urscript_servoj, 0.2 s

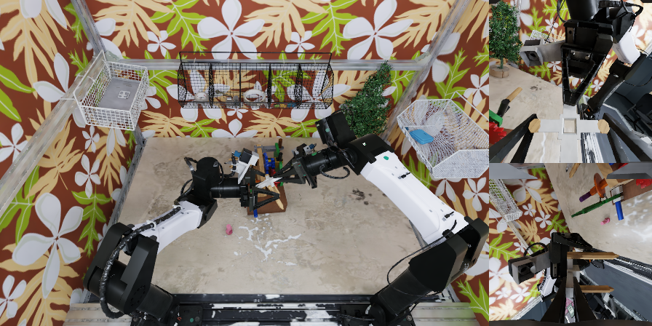R joints 27 94 98 -57 -47 66, 290 -12 320, 2 84 -54, -36 -50 -79, 9. L joints -25 86 48 37 63 -27, 276 3 290, 1 -100 0, -90 -1 44, 90. Camera -125 85 874, 64 -1 -77, -1 -100 0
servoj([0.4777, 1.6331, 1.7136, -0.9960, -0.8191, 1.1536]) # right
rq_move(231) # right
servoj([-0.4406, 1.4929, 0.8372, 0.6526, 1.1015, -0.4736]) # left
rq_move(1) # left

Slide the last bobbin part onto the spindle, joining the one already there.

servoj([0.4777, 1.6331, 1.7136, -0.9950, -0.8191, 1.1536]) # right
rq_move(255) # right
servoj([-0.4367, 1.4966, 0.8380, 0.6581, 1.1095, -0.4680]) # left
